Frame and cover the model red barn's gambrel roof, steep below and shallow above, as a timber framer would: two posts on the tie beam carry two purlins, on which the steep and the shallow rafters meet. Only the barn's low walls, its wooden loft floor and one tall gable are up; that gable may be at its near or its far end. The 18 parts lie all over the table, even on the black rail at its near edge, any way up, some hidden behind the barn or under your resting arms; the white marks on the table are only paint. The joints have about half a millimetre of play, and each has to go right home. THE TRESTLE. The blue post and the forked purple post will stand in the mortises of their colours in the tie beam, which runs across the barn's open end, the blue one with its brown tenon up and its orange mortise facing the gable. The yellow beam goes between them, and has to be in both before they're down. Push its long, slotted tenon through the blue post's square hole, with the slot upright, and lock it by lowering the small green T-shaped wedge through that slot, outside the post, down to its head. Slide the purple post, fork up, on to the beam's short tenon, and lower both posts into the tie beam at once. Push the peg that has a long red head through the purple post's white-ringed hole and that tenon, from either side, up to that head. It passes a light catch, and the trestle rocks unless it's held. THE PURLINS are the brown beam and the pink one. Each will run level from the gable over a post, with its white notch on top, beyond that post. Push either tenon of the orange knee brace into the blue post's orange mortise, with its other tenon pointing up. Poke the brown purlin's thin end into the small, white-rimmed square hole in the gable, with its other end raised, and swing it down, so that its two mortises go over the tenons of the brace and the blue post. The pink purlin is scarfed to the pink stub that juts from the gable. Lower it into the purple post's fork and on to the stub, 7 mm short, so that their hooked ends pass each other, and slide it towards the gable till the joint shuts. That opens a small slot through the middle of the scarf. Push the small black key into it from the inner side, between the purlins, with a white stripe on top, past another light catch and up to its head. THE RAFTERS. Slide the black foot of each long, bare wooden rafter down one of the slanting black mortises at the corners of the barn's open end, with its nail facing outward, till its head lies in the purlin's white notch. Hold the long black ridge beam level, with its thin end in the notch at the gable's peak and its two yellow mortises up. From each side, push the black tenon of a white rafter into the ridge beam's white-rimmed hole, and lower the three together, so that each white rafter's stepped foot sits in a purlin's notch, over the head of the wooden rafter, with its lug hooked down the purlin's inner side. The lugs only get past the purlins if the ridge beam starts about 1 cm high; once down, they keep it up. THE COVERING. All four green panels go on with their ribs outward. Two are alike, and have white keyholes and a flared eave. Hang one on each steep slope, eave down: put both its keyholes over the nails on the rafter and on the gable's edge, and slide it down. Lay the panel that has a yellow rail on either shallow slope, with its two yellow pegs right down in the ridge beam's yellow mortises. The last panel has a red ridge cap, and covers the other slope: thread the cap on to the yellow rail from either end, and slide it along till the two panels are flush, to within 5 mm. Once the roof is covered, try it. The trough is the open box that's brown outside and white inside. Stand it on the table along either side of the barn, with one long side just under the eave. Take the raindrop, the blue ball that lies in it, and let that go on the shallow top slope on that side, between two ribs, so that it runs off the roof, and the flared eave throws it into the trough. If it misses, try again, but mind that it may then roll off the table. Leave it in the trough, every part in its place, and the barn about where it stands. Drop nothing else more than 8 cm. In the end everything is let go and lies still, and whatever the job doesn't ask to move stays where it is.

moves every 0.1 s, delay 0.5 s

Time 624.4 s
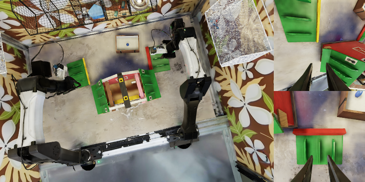C585 R533703324463593493482500598034 L417684272534593511589464529035

R499495500 L486507512508529509500
R499495500 L487508511508529509500
R499495500 L488508510507529509500
R499495501 L489508510507529508500
